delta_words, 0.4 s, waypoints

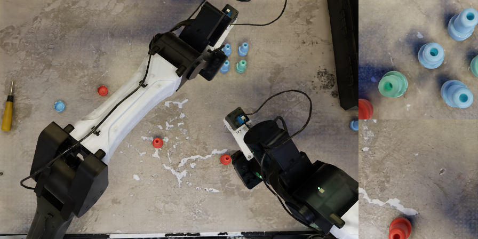R 140 653 72, -25 90 36, 83 1 56, 39. L 75 677 303, 32 86 40, 78 0 -63, 25. Camera 752, 1 98 21, 100 -1 0

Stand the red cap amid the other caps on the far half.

R right 1 down 10 near 28 tipaway 1 ccw 1 open 1 L right 3 down 31 near 1 tipnear 2 tipleft 1 close 10
